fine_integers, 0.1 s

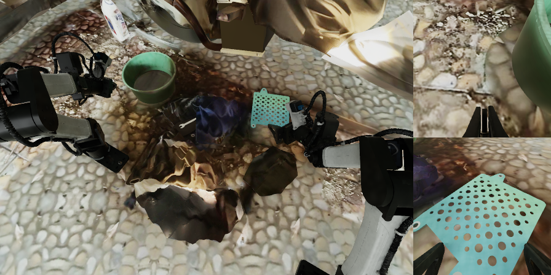R 429 -90 12, 46 76 -45, 86 -52 0, 94. L 231 535 54, 69 11 -71, 18 -98 1, 9. Camera -86 -83 718, 40 25 -88, 50 -86 -2
42908,-8971,1211,-20136,-11328,-12350,9400,23140,53475,5382,-28460,-2589,-11641,909

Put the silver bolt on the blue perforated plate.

42006,-7561,-989,-20934,-11154,-11521,9352,23148,53468,5391,-28469,-2598,-11620,662
